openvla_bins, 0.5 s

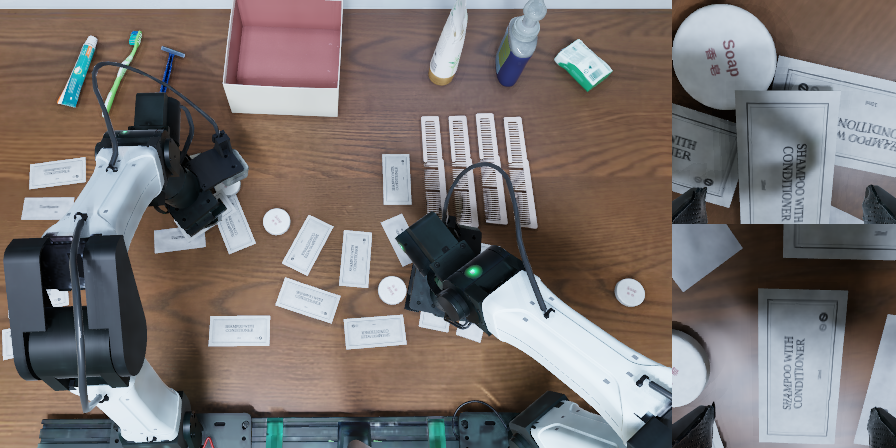R 156 105 845, 2 15 99, 98 19 -5, 62. L -212 -30 903, 13 20 97, 60 76 -24, 62. Camera 891, 1 -32 -95

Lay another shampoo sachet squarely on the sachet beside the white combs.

128 128 128 128 128 128 170 121 135 137 135 130 129 171
